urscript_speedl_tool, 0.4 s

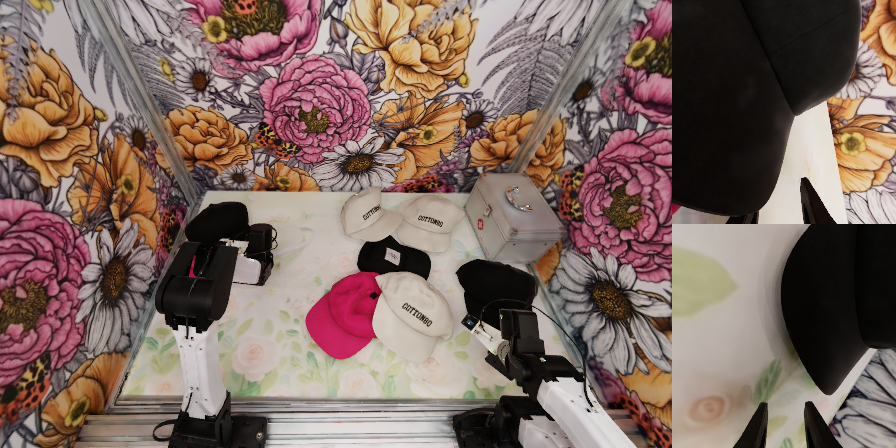R 426 759 241, 36 82 43, 58 -56 59, 27. L -262 755 570, -38 48 79, 17 -80 57, 31. Camera 795, 0 76 64, 100 0 0

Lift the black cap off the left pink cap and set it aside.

speedl(in_tool([0.000, 0.000, 0.000, 0.00, 0.00, 0.00]), a=5) # right
rq_move(179) # right
speedl(in_tool([0.001, 0.002, -0.001, -0.02, 0.00, -0.01]), a=5) # left
rq_move(255) # left
